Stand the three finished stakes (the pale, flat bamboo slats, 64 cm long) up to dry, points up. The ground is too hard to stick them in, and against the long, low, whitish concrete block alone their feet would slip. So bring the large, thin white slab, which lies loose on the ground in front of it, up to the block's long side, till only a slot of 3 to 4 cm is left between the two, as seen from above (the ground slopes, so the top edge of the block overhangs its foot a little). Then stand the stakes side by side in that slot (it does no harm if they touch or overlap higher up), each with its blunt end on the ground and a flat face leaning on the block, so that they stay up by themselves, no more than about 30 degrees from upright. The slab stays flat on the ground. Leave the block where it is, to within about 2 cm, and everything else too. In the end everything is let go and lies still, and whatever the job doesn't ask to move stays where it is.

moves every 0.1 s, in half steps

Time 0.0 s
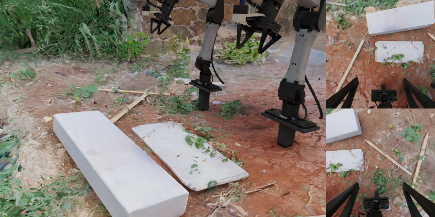C519 R489530627457588480459500591093 L564529472458589481456498590094

R501514492496500498500 L493514497504500502500
R503526483492498496500 L488526494507502503500
R505552469487498492500 L476548490513502505500
R508562455480496492500 L465558485518504512500
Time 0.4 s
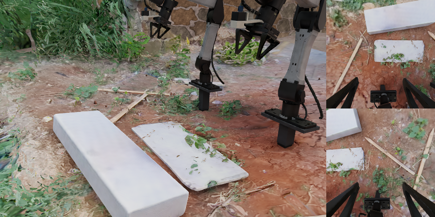C519 R489537625461590479459504591093 L563535472459590485456495590094

R509556450477496494500 L461560483519504513500
R505552445473496497500 L455562481520506515500
R502552440472496498500 L450560481520508518500
R502560437471496496500 L447564481520508518500
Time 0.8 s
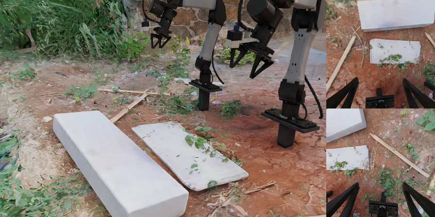C519 R491547620466590471458513590093 L559545469457590494456485588094

R500538451477496499500 L459542487514506517500
R499536450477498499500 L459540487514506517500
R499538447474496498500 L458542485515506519500
R506558439472496495500 L454560483520506518500
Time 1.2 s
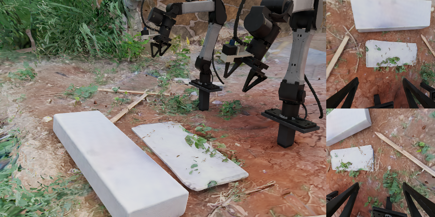C519 R492558613471588462458524588093 L553556467452588503457474587094

R504540453478496496500 L465548488516506513500
R502538450476496497500 L462546488516508516500
R498540445473496497500 L459544487515508519500
R505562441473496492500 L457560484520506518500
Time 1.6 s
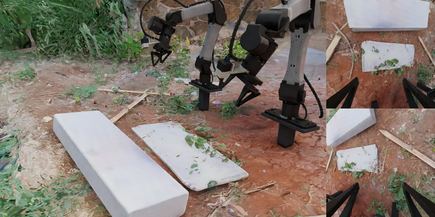C519 R493567607474585454458534585093 L549566464449586511459465585094

R504546451478496493500 L466548490518506515500
R499546450477496494500 L465546488518506515500
R498548445474496494500 L462546488518506519500
R504566439471494491500 L458560485523506518500
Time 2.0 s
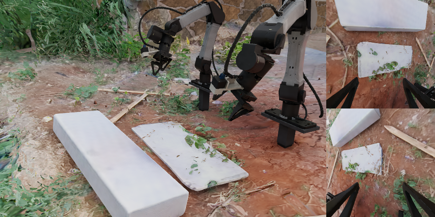C519 R494577601479581446460543581093 L544576462446582519461456581094

R504548451477494492500 L470548492519506513500
R500542448477496494500 L467546491518506515500
R498542445473496497500 L464546491518506519500
R504562439473494492500 L458560485523506518500
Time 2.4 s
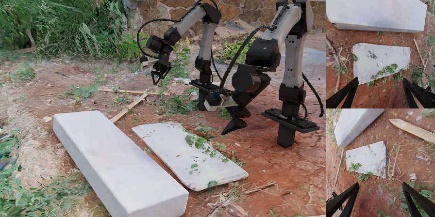C519 R495587595483577439461552576093 L540586460444578527464448577094

R506548452477494492500 L469546490520506515500
R502542450477496494500 L468542489519506516500
R500540444473496497500 L459532483517506520500
R505558438471494493500 L451544476518506522500
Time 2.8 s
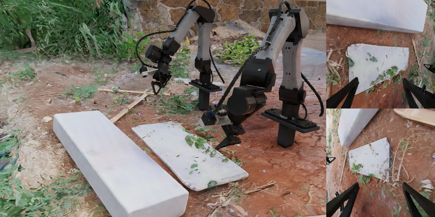C519 R495595590487573433463559572093 L536595459442574534466440573094

R508544453475494493500 L464536484517504517500
R503538452475494496500 L468540486519504516500
R498536445472494498500 L464538484520504518500
R504556439471494493500 L455550478522504521500
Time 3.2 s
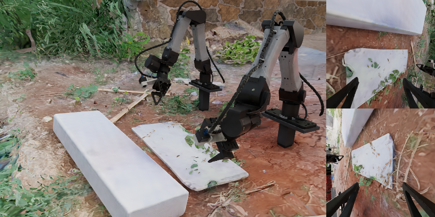C519 R496607583492567426466568565093 L531606455439568541469433567094

R509542454477494492500 L469538487519504516500
R506534457478494496500 L475538493519504516500
R501526456476496500500 L474530491516504516500
R505534458477494499500 L472532488514504517500
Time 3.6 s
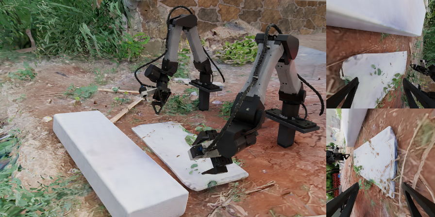C519 R497617578495562421469574560093 L527615454437563546472427563094

R506534467483494497500 L481536494514502512500
R500520473486496500500 L490532500512502511500
R496512476488496504500 L492522499510502510500
R498512480490496502500 L492516496507502510500
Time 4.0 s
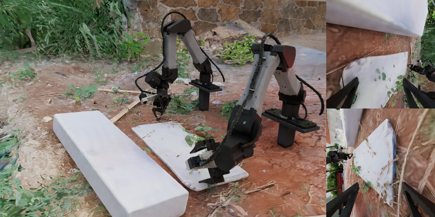C519 R497622576496559419470577557093 L525621453437561548474425560094

R502512482492496503500 L493512497507502510500
R504510485494494502500 L496512498506502508500
R505510487494494502500 L496516501506502508500
R504508488496496501500 L496516501505502507500
